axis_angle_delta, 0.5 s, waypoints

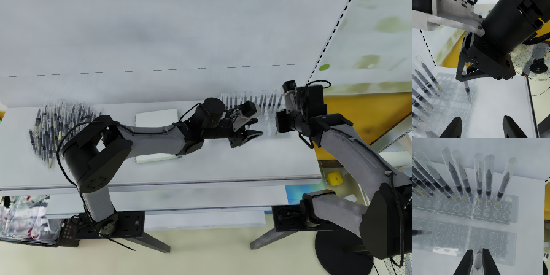R 303 -256 124, 62 12 -78, 18 -98 -1, 11. L 245 -157 162, 18 -93 -31, -98 -19 0, 43. Camera -132 -4 831, 46 0 -89, -3 -100 -2

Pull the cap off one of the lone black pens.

right position: -0.8 -0.1 6.8; rotation: -0.21 0.98 0.00 3.0; gripper: 0.0
left position: 0.0 -0.4 0.2; rotation: -0.99 -0.12 0.00 0.8; gripper: 4.2
